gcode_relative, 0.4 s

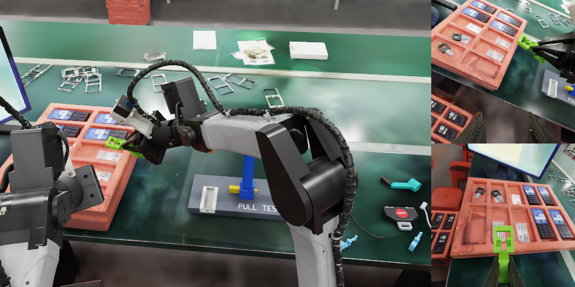R 343 209 200, 19 87 -46, 97 -11 20, 10. L 170 240 245, 76 17 -62, 36 -91 19, 50. Camera -262 -45 730, 76 8 -64, 10 -99 0

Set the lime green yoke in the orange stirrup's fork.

T1 G91 G1 X-4.7 Y-39.9 Z24.8 A4.8 B-5.6 C-2.5 S0.0
T2 G91 G1 X11.6 Y-19.6 Z20.2 A-8.3 B0.4 C-0.7 S50.2
